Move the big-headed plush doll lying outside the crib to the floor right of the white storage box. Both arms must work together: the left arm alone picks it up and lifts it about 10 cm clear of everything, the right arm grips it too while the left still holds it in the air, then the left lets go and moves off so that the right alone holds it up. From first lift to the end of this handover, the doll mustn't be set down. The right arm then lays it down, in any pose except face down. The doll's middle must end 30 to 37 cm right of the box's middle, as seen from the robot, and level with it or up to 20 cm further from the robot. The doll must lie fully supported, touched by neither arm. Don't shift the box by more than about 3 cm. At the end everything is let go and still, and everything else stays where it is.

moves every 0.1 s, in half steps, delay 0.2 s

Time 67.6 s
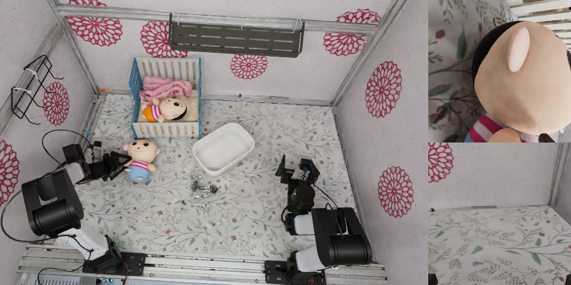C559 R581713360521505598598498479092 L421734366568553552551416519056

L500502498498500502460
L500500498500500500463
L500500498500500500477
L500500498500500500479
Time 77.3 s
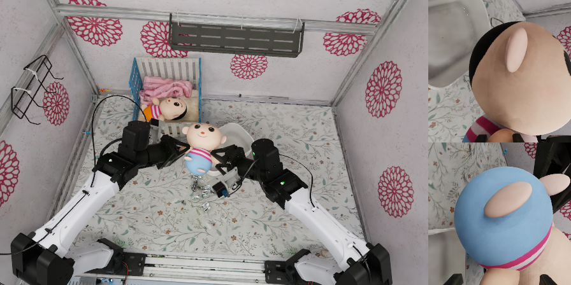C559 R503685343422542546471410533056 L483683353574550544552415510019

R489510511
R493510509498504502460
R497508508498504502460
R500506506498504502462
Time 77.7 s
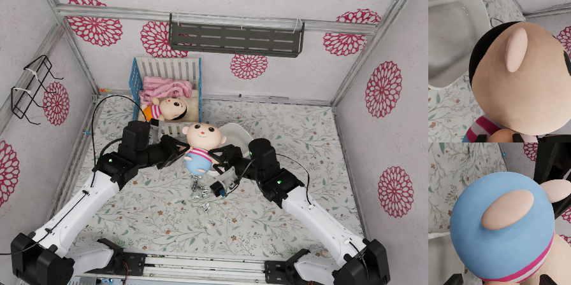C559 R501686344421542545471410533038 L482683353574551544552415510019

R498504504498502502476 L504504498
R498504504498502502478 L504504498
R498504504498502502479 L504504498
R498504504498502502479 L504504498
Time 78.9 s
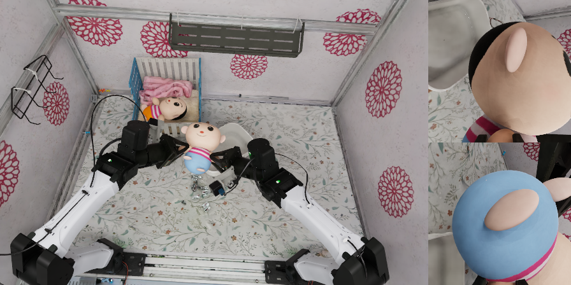C559 R501686344421541546472410533021 L482683354573550545552415511019

L506502496
L506502496
L506502496
L506502496
L506502496
L506502496
L506502496500504498540
L506502496500504498540
L504502498498502498540
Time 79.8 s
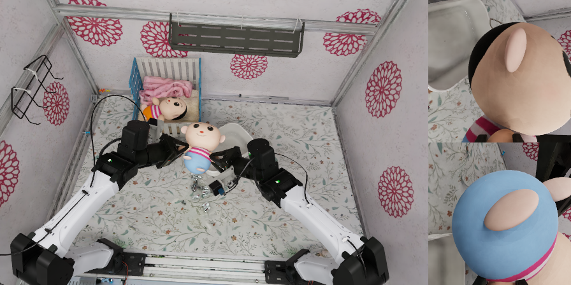C559 R501686345421541546473410535021 L482683353574550545552415510028

R506492500 L490508507496496500513
R506490500506498500490 L488508507496494502507
R506490498506498500490 L487510509496492502500
R504490498506498500490 L487510509496492502500
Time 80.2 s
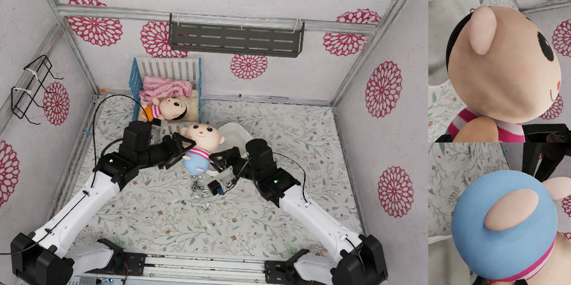C559 R500688345422542546473411537021 L484682352576549543551414507069

R504490498506498500490 L485510511496492502500
R504490498506498500490 L485510511496492502500
R504490498506498500490 L470498502496490502500
R506490498506498500490 L455488493494490502500
R506490498506498500490 L437472480494490502500
R504490498506498500490 L422456469494490502500
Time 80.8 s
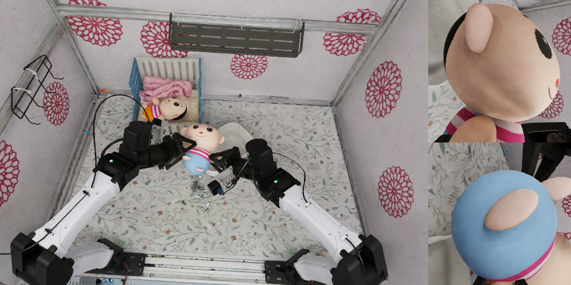C559 R500688345422542546473411537021 L484682351576549542551414506069

R502488498 L426458473496492502500
R519488509506504500490 L428462469494492502500
R534488522504510500490 L428474465490494505500
R555490538504518500490 L434482468488492505500
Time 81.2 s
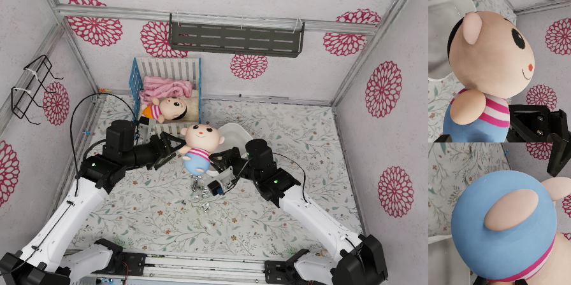C559 R500688345422543546473411536020 L475673347577546544550413504069

R570494554504526500490 L444484472490494505500
R565494550504524500490 L456494475488494503500
R565496550502524500490 L463502482488494503500
R566494554502526500490 L467504486490492503500
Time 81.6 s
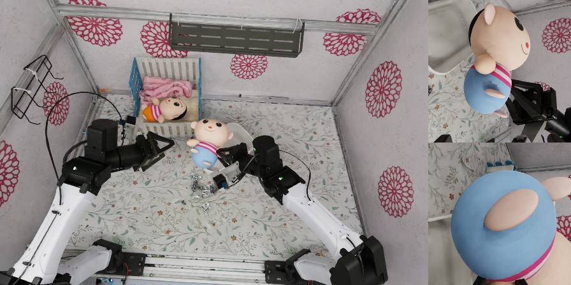C559 R509689352428543554476411539020 L469668344577547544550414504069

R572498559502528500490 L471500488492492503500
R555498548502522500490 L473498492492490503500
R555502550502522500490 L476498496494490502500
R560502552502524502490 L476502498494490502500
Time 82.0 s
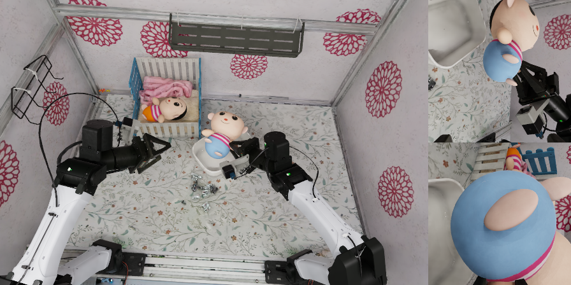C559 R520689359437544564481411542020 L467668342577548542551414505069

R570504561502528502490 L476504500492490503500
R557500550502522502490 L478504499492490503500
R557502548502522500490 L478504501494490502500
R561502550504522500490 L478504501494488502500
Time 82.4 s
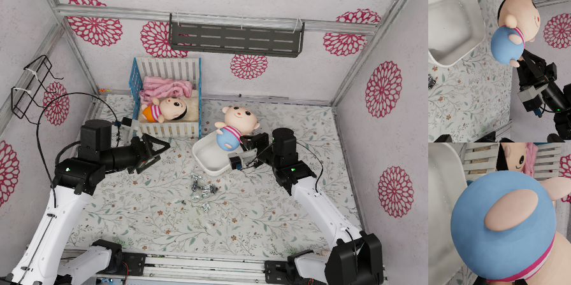C559 R529692367445545571486412545020 L467668341577548542551414505069

R574502559504526502490 L478506501494488502500
R559498550504522502490 L478506503494488502500
R559500546504522502490 L478506503492488503500
R563498548506522502490 L478506503492488503500
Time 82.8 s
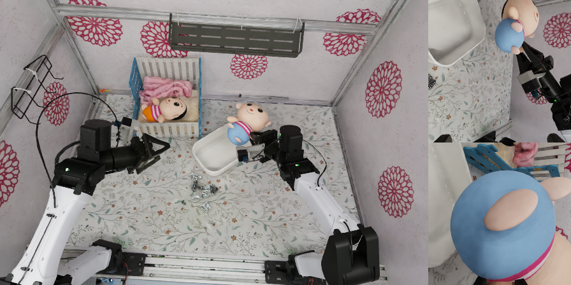C559 R539696373454547576491413548020 L467667341577548542551414505069

R578502555506526502490 L478506503492488503500
R565500546506522500490 L478506503492488503500
R561502542506522500490 L478506503494488502500
R565500544506522500490 L482506503494490502500
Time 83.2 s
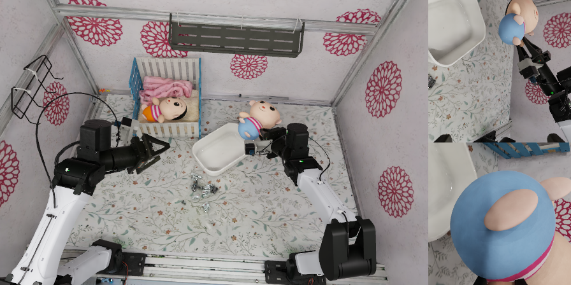C559 R549700379464547580497413550020 L467667341577548542551414505069

R579508549506526502490 L486504503496492502500
R567506542506522502490 L488504503496492502500
R567506540506520500490 L488502503498492502500
R567506538508520499490 L490502503498492502500
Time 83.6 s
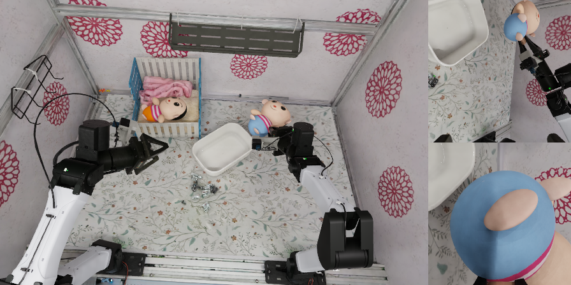C559 R559704384473548583502414551020 L466668341576549542551414507069

R581516541506524500490 L490502503498492502500
R566512534506520500490 L490502503498492502500
R564516530506520500490 L490502503498494500500
R566520530508520499490 L490502503498494500500
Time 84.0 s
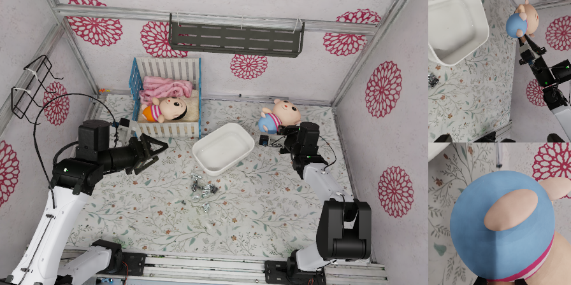C559 R569708388483549586507414550020 L465668341576549542551414507069

R578532531506522500490 L490502503498494500500
R566532524504518500490 L492502503498494500500
R561538516504518500490 L492502503
R559542514504518500490 L492504503
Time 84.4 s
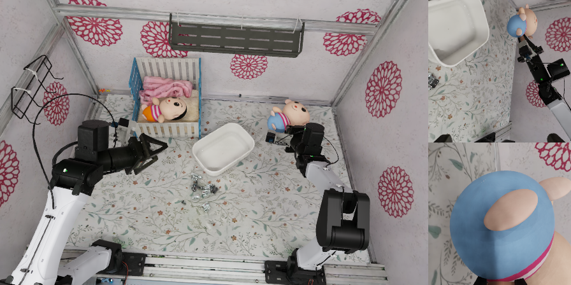C559 R579714392491548587512413549020 L465668341576549543551414508069

R563546516504518500490 L492504503
R561554512504518500490 L494504502
R553550509504514500490 L494504504
R541540507506512500490 L494506504
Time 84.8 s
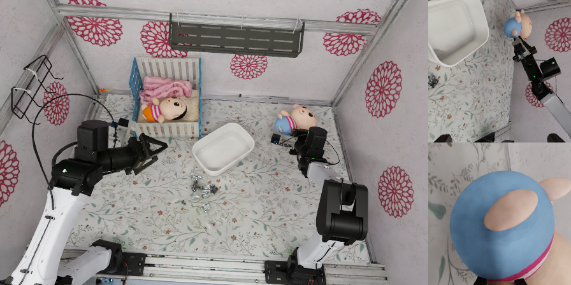C559 R586722393498549587516414548020 L465667341576549543551414508069

R532530506508508499490 L494506504
R526524504508508499490 L494504504
R522520505506506500490 L494506504
R518516505506506500490 L494504504
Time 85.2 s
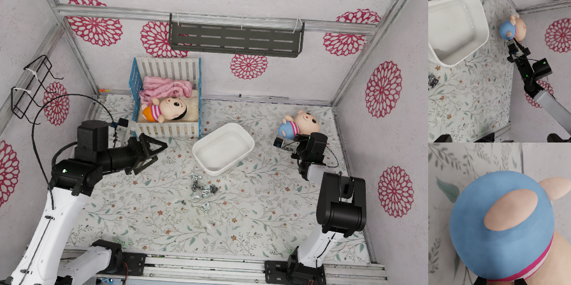C559 R590730393502549587518414548020 L465667341576549543551414508069

R516514503506504500490 L494504504
R514514501 L494506504
R514516499 L494504504
R514514501 L494506504
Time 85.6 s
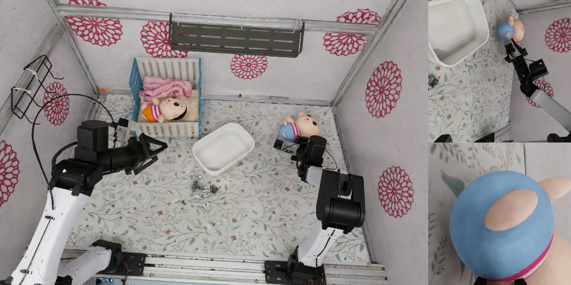C559 R591733393503547588518413546020 L465667341576549543551414508069

R512514499 L494504504
R510516499 L494504504
R510516497 L494506504
R510514497 L494506504
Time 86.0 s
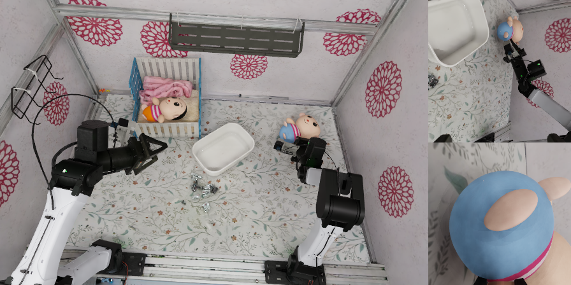C559 R592734393504546589518412545020 L465667341576549543551414508069

R510512497 L494506504
R510512497 L494506504
R510512497 L494504504
R508512497 L494504502
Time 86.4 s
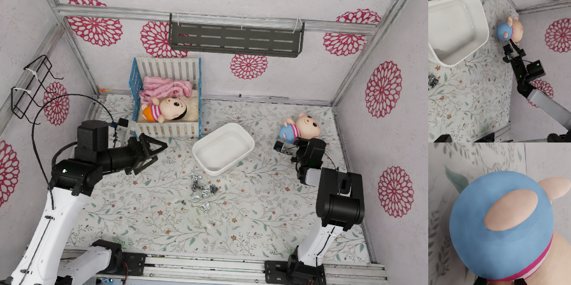C559 R592734393504545589518412544020 L465668341576549543551414508069

R508512497 L494504502
R508512497 L496504502
R508512497 L496504502
R508512497 L496504502
R508512497 L496504502
R504510498 L496504502
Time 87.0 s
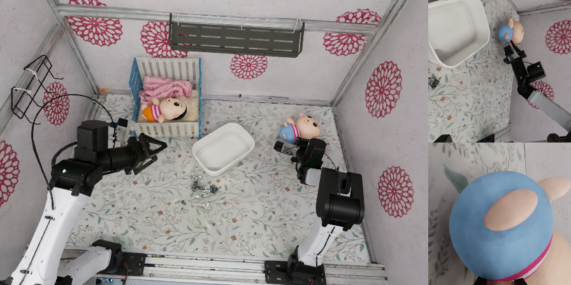C559 R592734393504545589518412544020 L465668341575549544551414509069

R502510498 L498504500
R498510498 L498504500
R498508498
R500508498 L500504500
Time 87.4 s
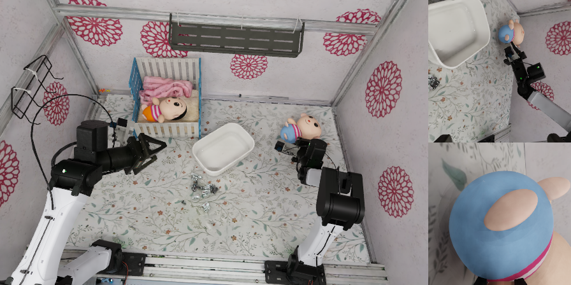C559 R593734393505544589518412543019 L464668342575549544551414509069

R500508498 L500504500
R498508498 L500504500
R498508498 L500504500
R500510496 L500504500
R498510496 L500504500
R498510496 L500504500
R498510496496500500540 L500504500
R498510496496500500540 L500504500
R498510496496500500540
R498510496496500500512
R498510496496500500507
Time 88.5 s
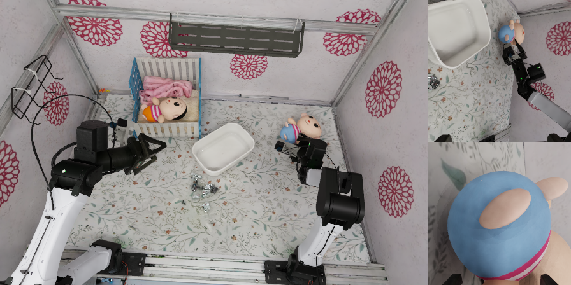C559 R593734393505544589518412543062 L464668342575550544551415510069

R500508498
R500508498
R500506498
R500506498
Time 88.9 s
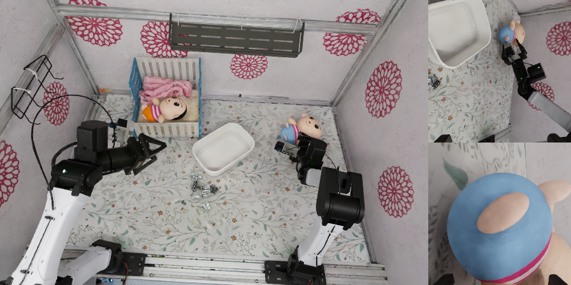C559 R593735393505545589518412543068 L464668342575550544551415510069

R499496488
R499488480
R498472466
R499446458
R499418452
R498410444
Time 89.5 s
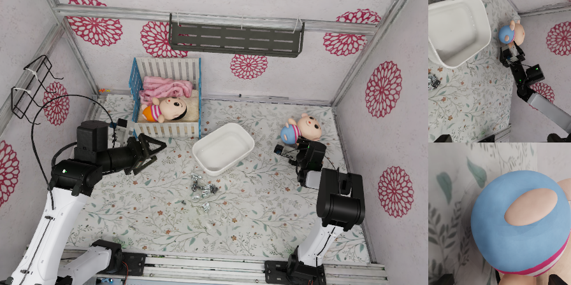C559 R592736388505548588519414547068 L464668342575550544551415510069

R496422444
R496436446
R493456456496496500500
R491468462494496500500
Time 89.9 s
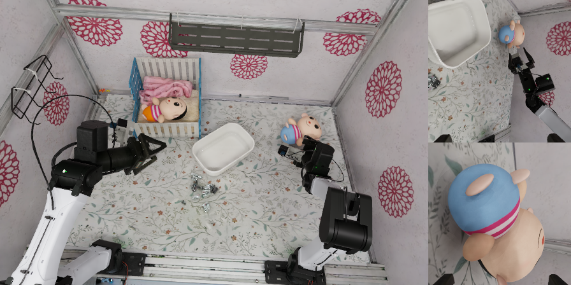C559 R593722380507544590519411542068 L464668342575550544551415510069

R492478470494494500500
R492482476496496500500
R495486482
R493488488
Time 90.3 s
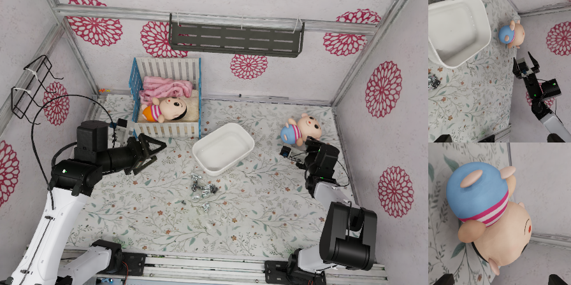C559 R593718376506546589519412544068 L464668342575550544551415510069

R493488492
R496486494
R496484494
R496484494
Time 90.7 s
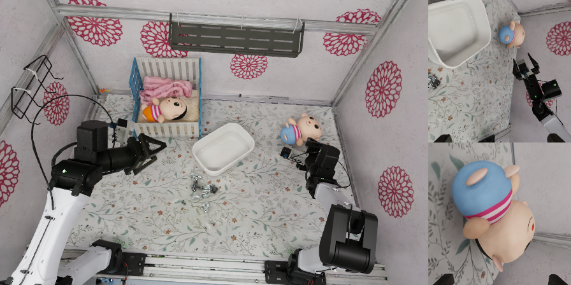C559 R593718376506547588520413545068 L464668342575550544551415510069

R496484494
R496484496
R496482496
R496482496
R496482496
R496482496
R496482496
R496484496
R496490498
hold
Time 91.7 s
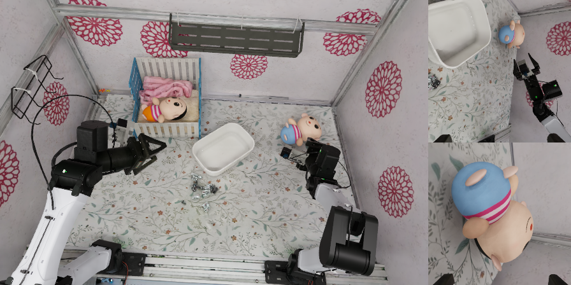C559 R592717375506546589519412544068 L464668342575550544551415510069

hold
hold
hold
hold
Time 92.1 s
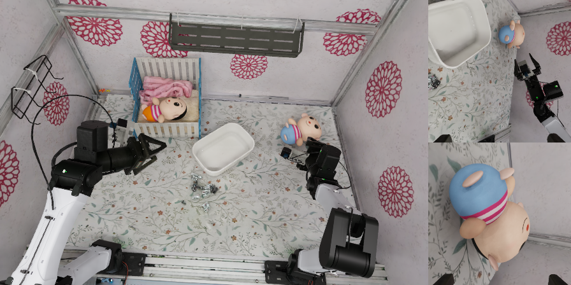C559 R592716375505546589519412544068 L464668342575550544551415510069

hold
hold
hold
hold
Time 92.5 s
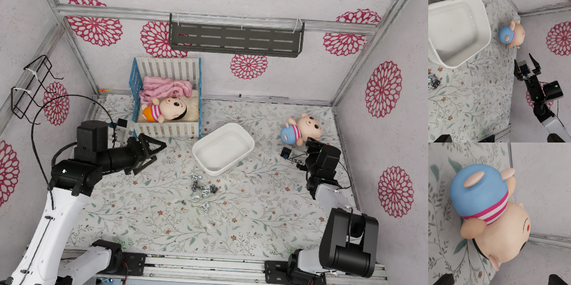C559 R592717375505546589519412545068 L464668342575550544551415510069

hold
hold
hold
hold
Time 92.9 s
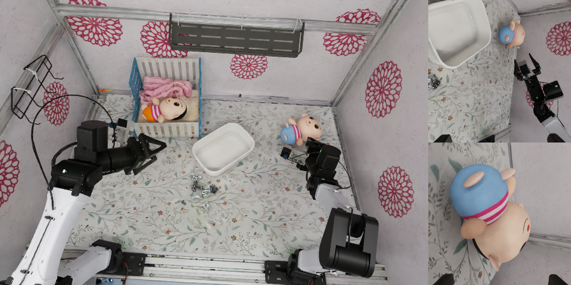C559 R592717375505546589518412545068 L464668342575550544551415510069

hold
hold
hold
hold
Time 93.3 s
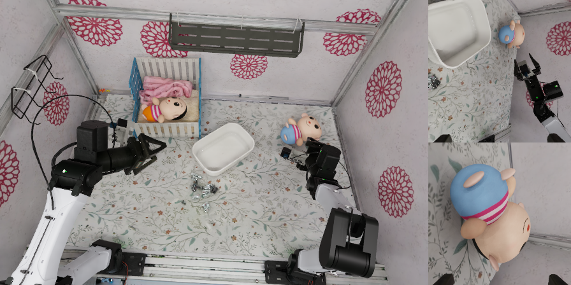C559 R592717375505546589518412545068 L464668342575550544551415510069

done
